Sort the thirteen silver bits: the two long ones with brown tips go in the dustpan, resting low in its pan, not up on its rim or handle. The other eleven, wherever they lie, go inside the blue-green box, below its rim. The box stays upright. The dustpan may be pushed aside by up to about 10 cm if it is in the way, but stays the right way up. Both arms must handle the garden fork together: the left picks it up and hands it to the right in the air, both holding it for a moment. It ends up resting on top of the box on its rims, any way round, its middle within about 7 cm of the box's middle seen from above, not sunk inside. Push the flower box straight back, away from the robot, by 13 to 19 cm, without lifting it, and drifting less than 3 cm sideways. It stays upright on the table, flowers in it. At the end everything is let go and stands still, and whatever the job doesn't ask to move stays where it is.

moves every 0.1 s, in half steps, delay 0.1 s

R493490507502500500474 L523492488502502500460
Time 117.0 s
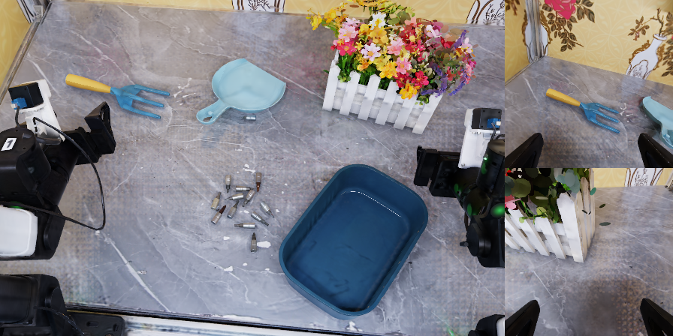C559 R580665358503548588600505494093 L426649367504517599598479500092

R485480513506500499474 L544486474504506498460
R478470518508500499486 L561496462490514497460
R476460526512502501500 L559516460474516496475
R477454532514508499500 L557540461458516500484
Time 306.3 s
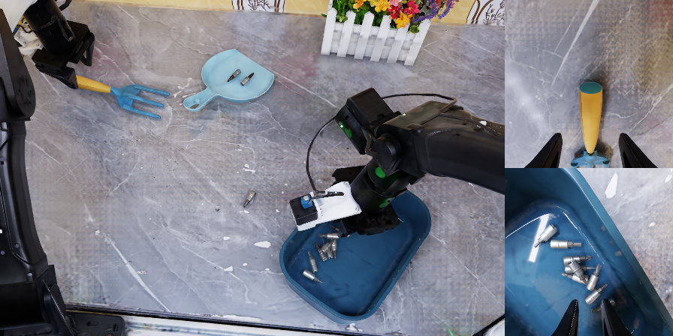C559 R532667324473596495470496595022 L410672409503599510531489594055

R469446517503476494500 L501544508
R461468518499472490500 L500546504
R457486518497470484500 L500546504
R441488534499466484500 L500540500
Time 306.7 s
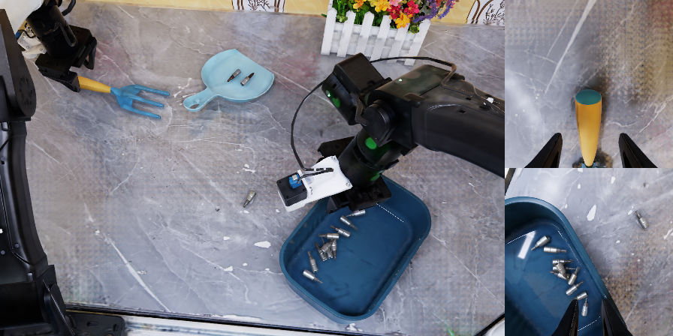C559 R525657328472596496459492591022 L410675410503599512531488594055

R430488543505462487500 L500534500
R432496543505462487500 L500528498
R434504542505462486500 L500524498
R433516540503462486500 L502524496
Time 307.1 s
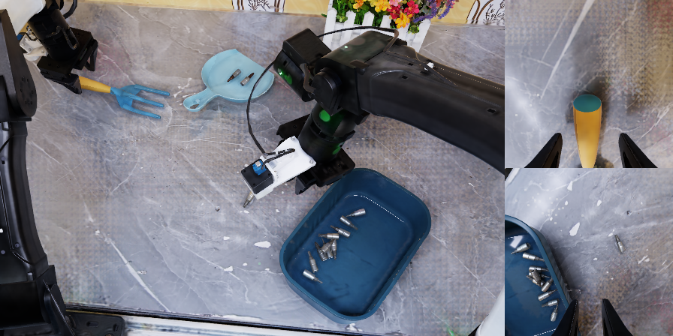C559 R513654335476597494443491582022 L410676410503599512531488594055

R435524540503462486500 L500524496
R441542538502462484500 L500522496
R447556533504460484500 L500516496
R462576526502460484500 L502506498
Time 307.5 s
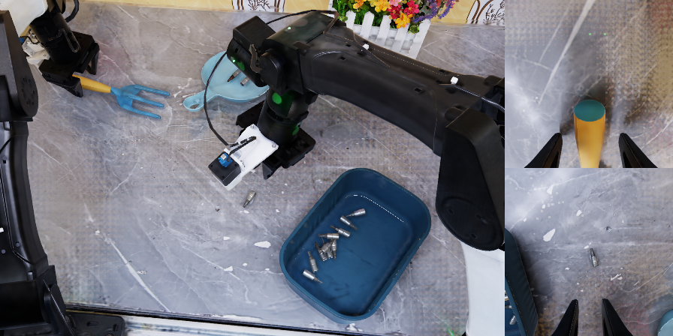C559 R501656342480598492428491569022 L410679410503599510531489594055

R476584518502460484500
R489566513503470488500
R495562511503478490500
R497554508503482492500
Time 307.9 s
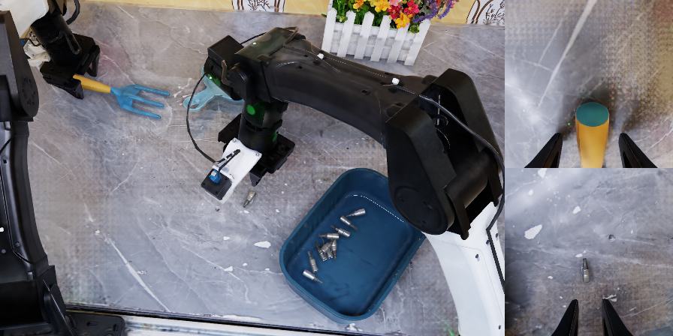C559 R497666344487598488418496556022 L410680410503599510531490594055

R497560508501486492500
R500564504499488490500
R502564502499492488500
R504556500499494490500
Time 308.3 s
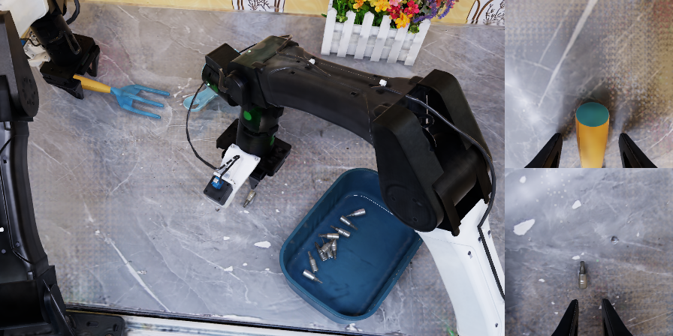C559 R496671345488599488414496552022 L410680410503599510531490595055

R504552498499496490500
R506550497499496490500
R506550497497496490500
R506552495497496490500
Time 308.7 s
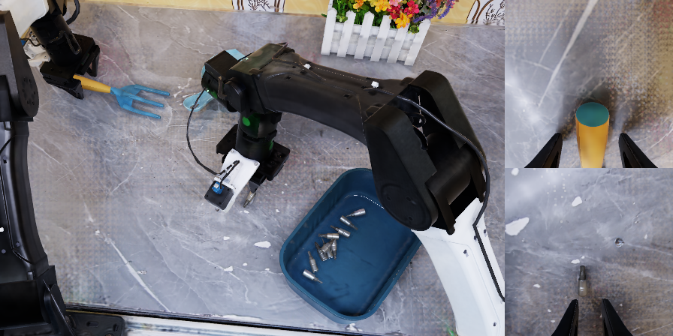C559 R496674345489599488414497551022 L410680410503599510531490595055

R506550495497498490500
R508544495497498490500
R506536497499498490500
R506532497499498490500
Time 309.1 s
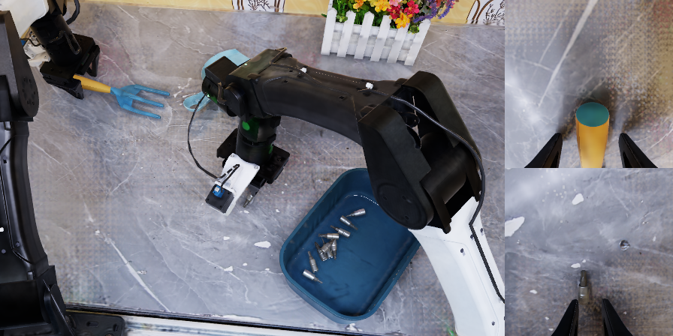C559 R496677345490599487414498550022 L410680410503599510531490595055

R506532495499498490500
R506532495499498490500
R504528498499498492500
R504516500
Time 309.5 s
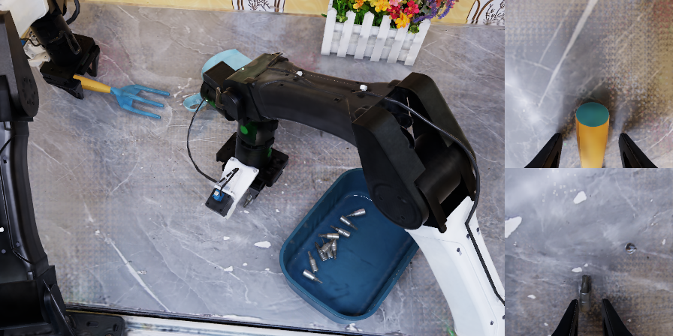C559 R497679344493599487413500549022 L410680410503599510531490595055

R502504502
hold
hold
hold
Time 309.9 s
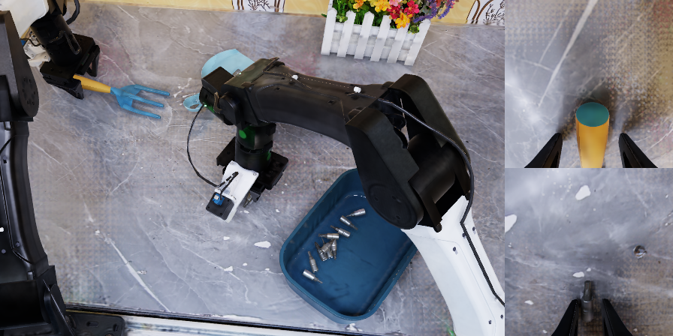C559 R497681344495599487413502549022 L410680410503599510531490595055

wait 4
R500498500500500502477 L500498500500500500460
R500496500500500502477 L500498500500500500460
R496468502502500504490 L499462506506500499462
R495440507505500508490 L499426510510500501477
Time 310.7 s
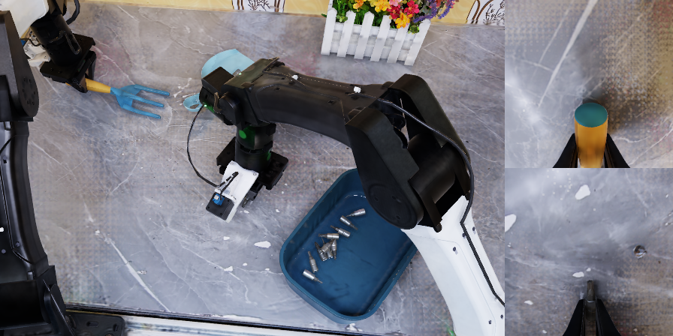C559 R497681345494599487413502549010 L410680410503599510531490595023

R493414507509502509490 L499390512516500501477
R489388509511504513490 L500356518522500502477
R497378508511516515490 L514354501520502502490
R506384501507528513490 L530372481514502501490
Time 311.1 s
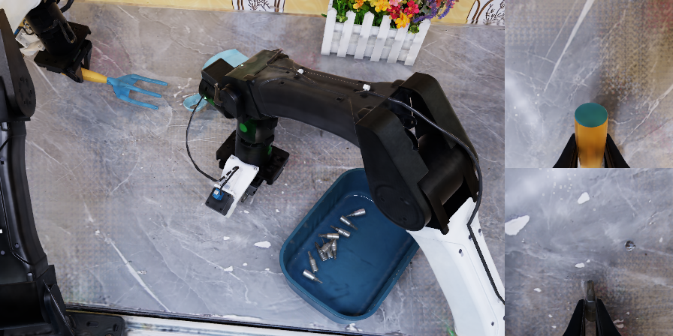C559 R497674345492599489413499549010 L410670411502599515531485594023

R527408489501538510490 L548412457506504499490
R542430480497542508490 L563446442
R558450475493544507490 L566468436496504498490
R556458479495546509490 L565470442
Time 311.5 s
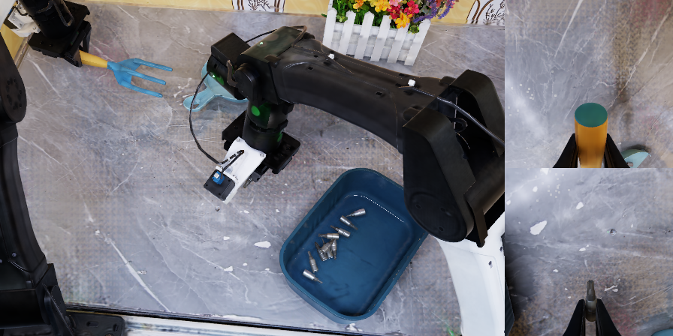C559 R500662343488599493421494561010 L417657404503598517533483593023

R551460483497546512490 L562464450504502500490
R547462486499544514490 L560460454508502499490
R547464488501544514490 L560460456510502499490
R547468488501544516490 L560464456510502499490
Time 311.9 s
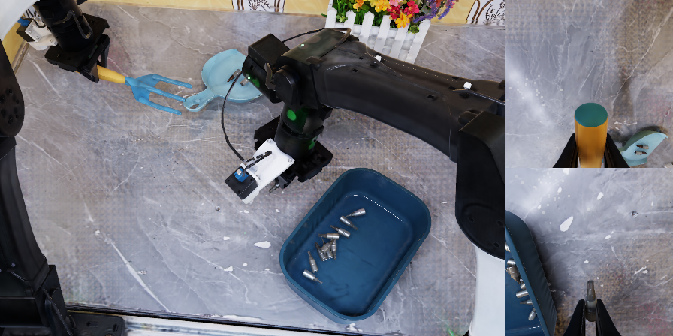C559 R511659338486599493435496576010 L428655394504599514535485592023

R547472488501544516490 L560468456508502499490
R547474488501544516490 L560468456508500499490
R545476490501544516490 L560468456508500499490
R545480490501544516490 L560470452508500497490
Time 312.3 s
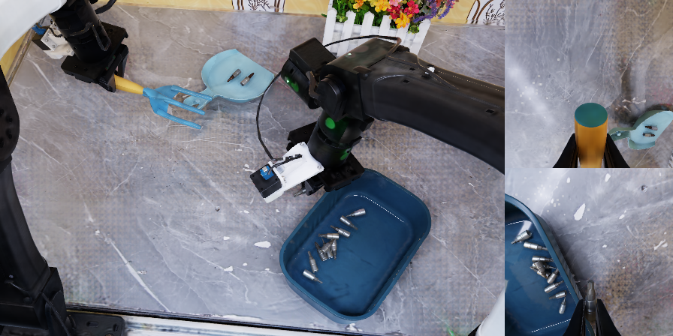C559 R521657334483598496451495587010 L438652385504599515538485591023

R545486490501542516490 L560468452506500497490
R545492488499542516490 L560470452506500497490
R541504490499542516490 L560470452
R537514492501542516490 L559474446504500498490
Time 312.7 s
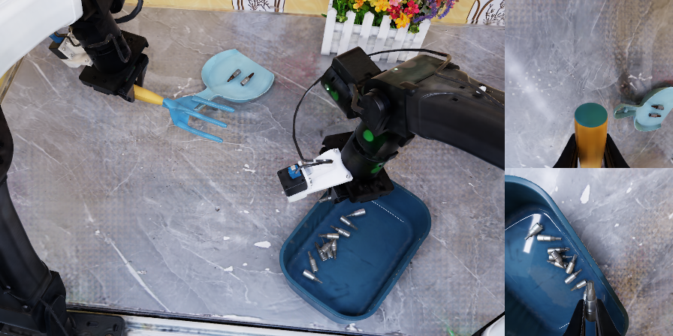C559 R530658330479598498470495595010 L448649377506599516540483590023

R524528500501540514490 L557472444
R513536507501538514490 L555474445
R498520516503528514490 L536478460
R492520519501524514490 L531488463498496500490
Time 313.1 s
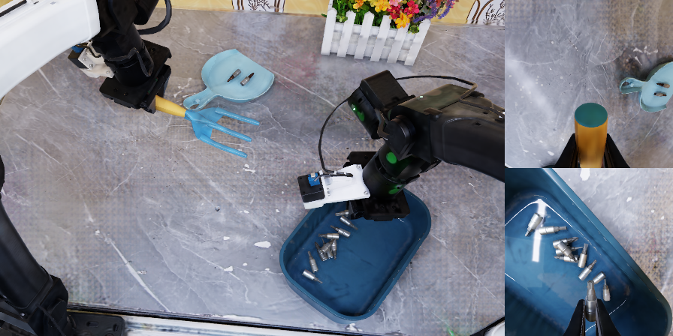C559 R537665327478598499487498599010 L458645368507598518541481589023

R488520519501520512490 L527494465496498500490
R489528513499518510490 L527498463
R491530509497514506490 L527500465494500503490
R491526509497510506490 L521502472494498503490
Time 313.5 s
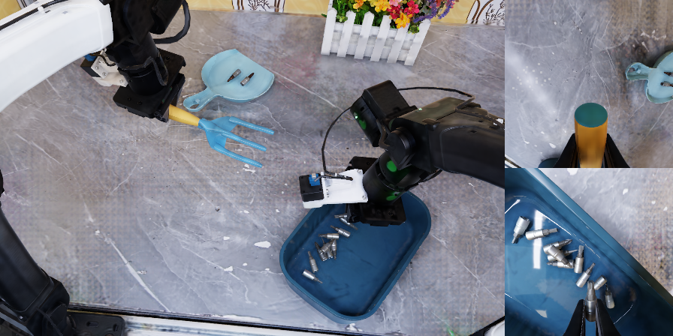C559 R537669327476597501495498600010 L463646364507598516541482589023

R491518511499508506490 L514506479494498505490
R491516509499506506490 L510508483494498505490
R493514507499506506490 L508512483492498505490
R493514507499504506490 L506516483490498505490
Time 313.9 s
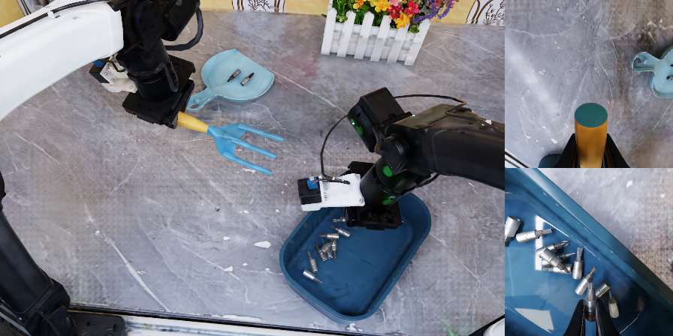C559 R537672328476597500497499600010 L466646361507599515541483590023

R492512505497504506490 L506518483490498505490
R492512505497504506490 L508520483491500507490
R492508505499504506490 L505518487491500507490
R495504507499504506490 L501516490492500505490
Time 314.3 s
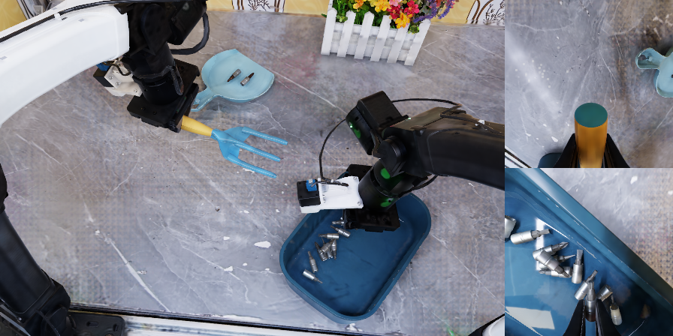C559 R537674328477597499497500600010 L468647360506599514541485590023

R495500507499504506490 L497512492494500505490
R495500507499504506490 L497508494494500505490
R493498507501504506490 L497508494494500505490
R493498507501504506490 L497508494
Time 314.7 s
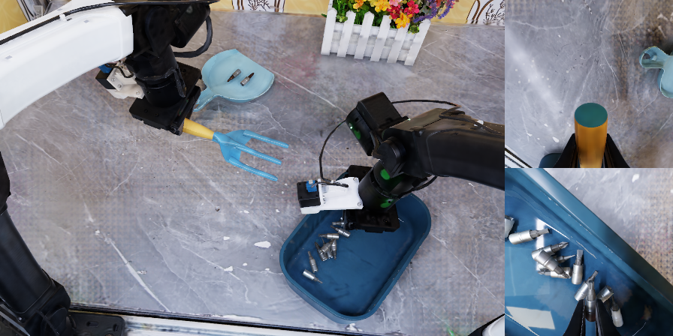C559 R537675328476597499497501600010 L468648359505599512541487590023

R494500505500504504490 L500506496
R496500502
hold
L502496502
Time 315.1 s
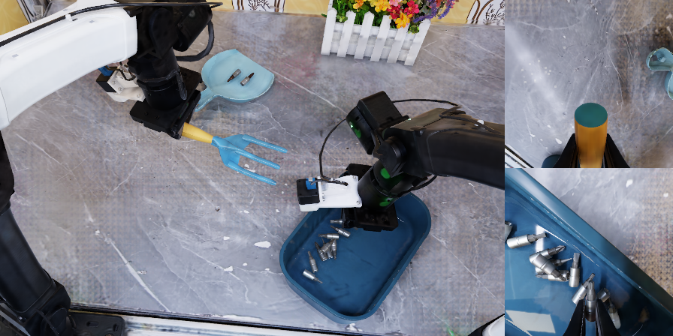C559 R536675328475597499498500600010 L468649358503599510541490591023

L502494504
L502494504
L502496504
hold
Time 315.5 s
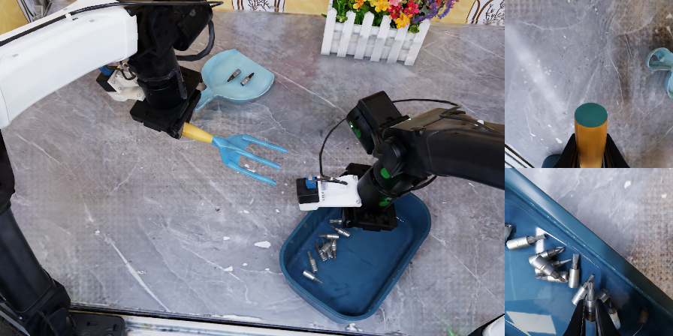C559 R536675328474597499499500600010 L468649359503599510541490591023

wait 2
R500500500500500500514
R500500500500500500513
R500500500500500500512
hold
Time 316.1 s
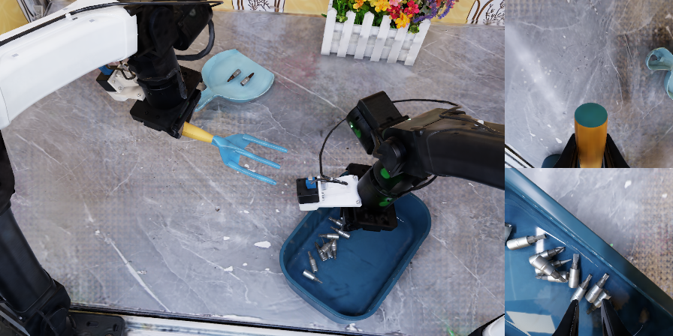C559 R536675328474597499499500600021 L468649359503599510541490591023

hold
hold
R498466504504500504500
R497430508511502505500
R487398511513510509540
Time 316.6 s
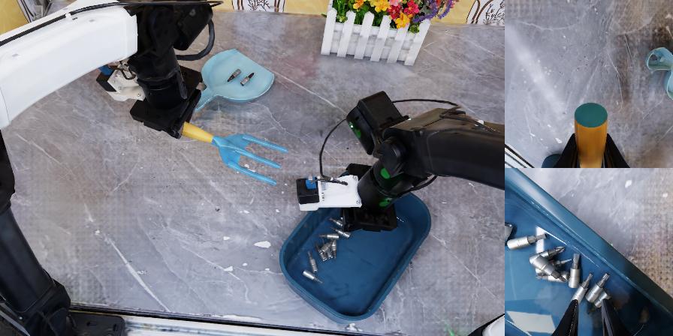C559 R536674328474597499499501600022 L468649359503599510541490591023

R476372518517516512540
R464380519513520515540
R457400514507522513531
R447422511503522512522
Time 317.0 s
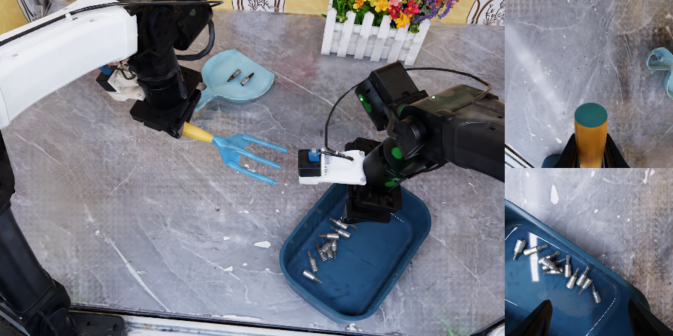C559 R533659331469595509507493599077 L468649359503599510541490591023

R439428516503522514507
R432434522505522514500
R429438531505524516500
R425448533503524516500
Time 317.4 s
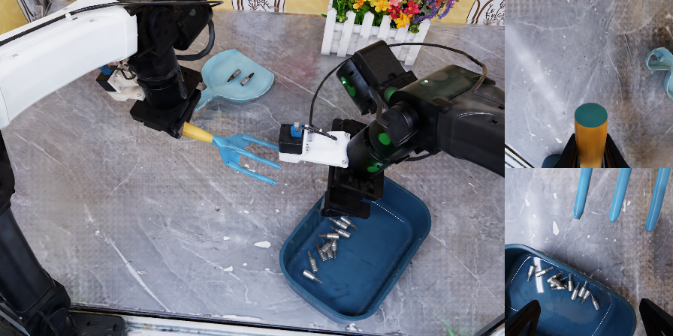C559 R524650333465593512516493598091 L468649359503599510541490591023

R425452537503526516500
R420454542506524518500
R416452546510524519500
R414460550510524521500
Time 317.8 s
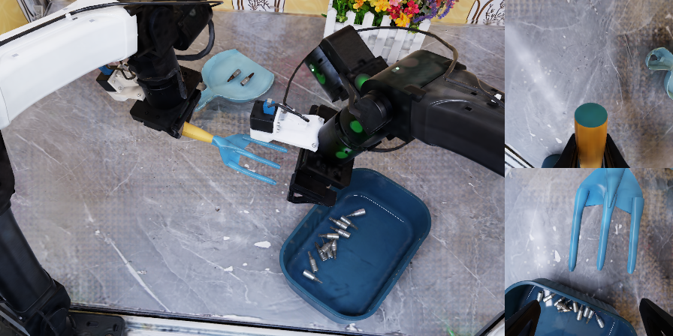C559 R513646336460591514527497596091 L468649359503599510541490591023

R414464552510524521500
R436470546510520517500
R448486541509516515500
R455498536509514511500
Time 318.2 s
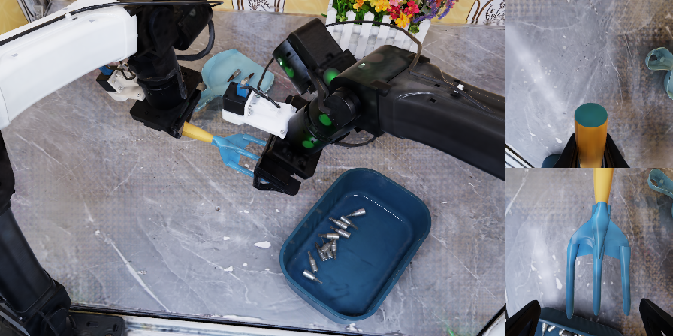C559 R503645340456588517536500593091 L468649359503599510541490591023

R455506534509512511500
R464502527509508507500
R472500525509506505500
R478502522510504503500
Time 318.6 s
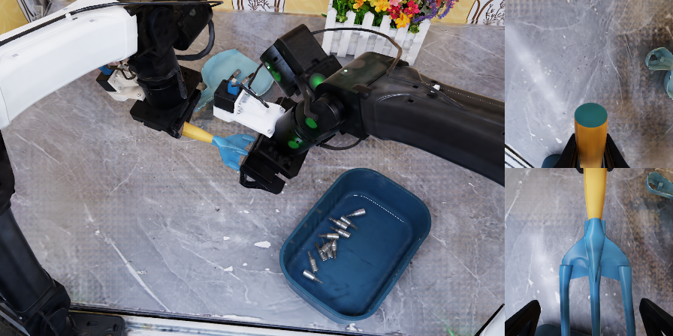C559 R499648342454587518540503592091 L468649359503599510541490591023

R478506522510502503500
R480506520508502501500
R482508518508502501500
R483508516508502501500
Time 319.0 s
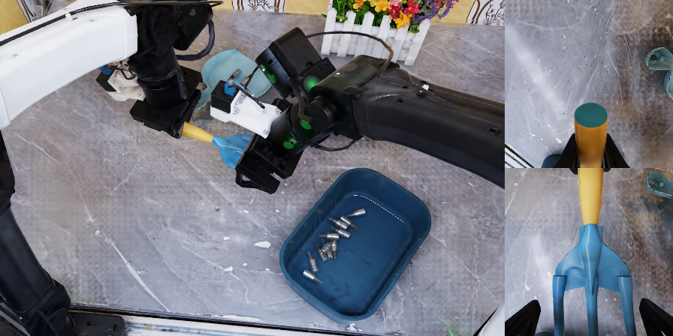C559 R498651344454587518541503591091 L468649359503599510541490591023

R481506516508500501500
R483506514508500501500
R485502511508500499500
R487496511508500501500
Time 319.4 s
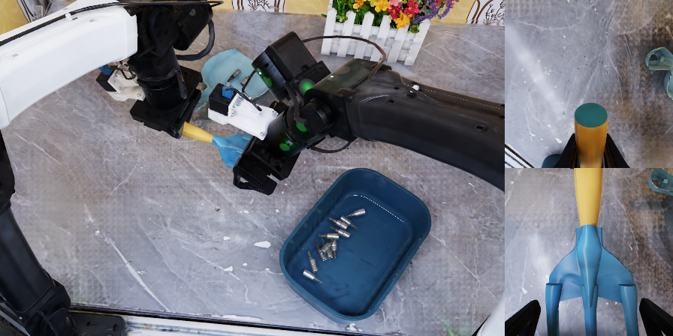C559 R497653344454587517541503591091 L468649359503599510541490591023

R489494511510500501500
R489492511510502501500
R489492511508502501500
R491494509508500501500
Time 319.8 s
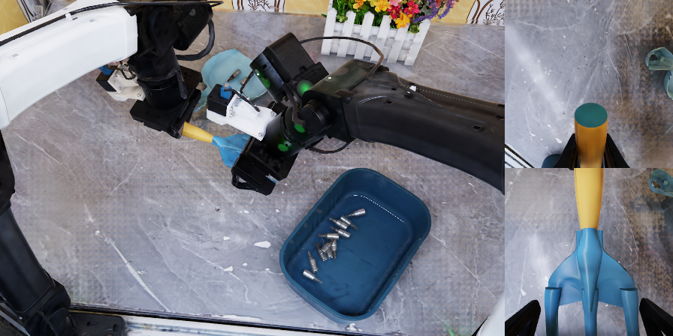C559 R496653345454587518541502591091 L468649359503599510541490591023

R495496507
R497496506
hold
hold
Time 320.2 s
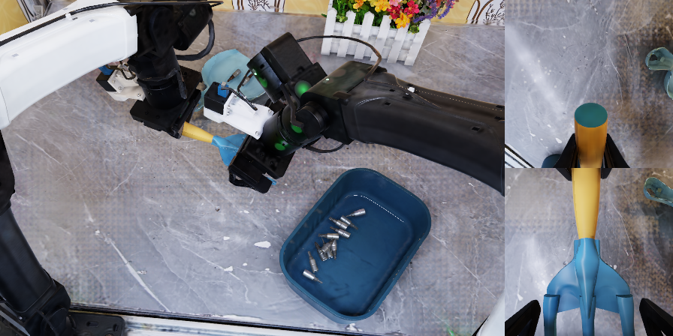C559 R495652346454586521542500591091 L468649359503599510541490591023

hold
hold
R500500498498500500460
R500500498498500500460
